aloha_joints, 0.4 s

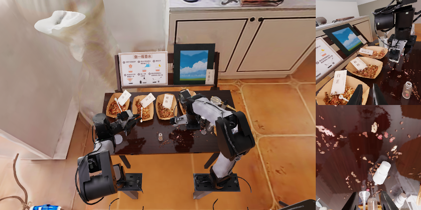R joints 23 98 64 -58 10 -63, 270 -140 44, 3 -17 -99, 100 -5 4, 36. L joints 15 69 14 37 73 26, 267 142 153, 53 -84 -10, -84 -51 -15, 18. Camera -154 30 940, 53 2 -85, 1 -100 -2
[0.268, 1.197, 0.250, 0.653, 1.266, 0.446, 0.19, 0.406, 1.709, 1.113, -1.005, 0.176, -1.106, 0.39]

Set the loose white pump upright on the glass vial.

[0.293, 1.163, 0.235, 0.609, 1.262, 0.440, 0.20, 0.397, 1.730, 1.150, -0.965, 0.136, -1.127, 0.41]
